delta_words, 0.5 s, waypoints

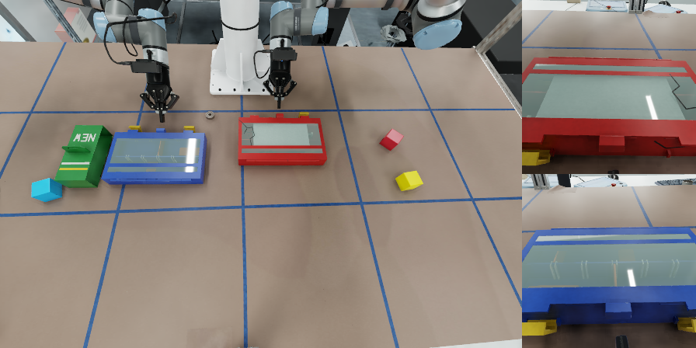R -322 647 509, 1 65 -76, -100 0 -2, 0. L 100 647 591, 2 65 -76, -100 0 -3, 0. Camera 704, 4 91 42, 100 -5 0

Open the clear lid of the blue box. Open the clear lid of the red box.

R right 1 down 32 near 36 tipnear 1 ccw 1 close 1 L right 1 down 31 near 36 tipaway 0 close 1
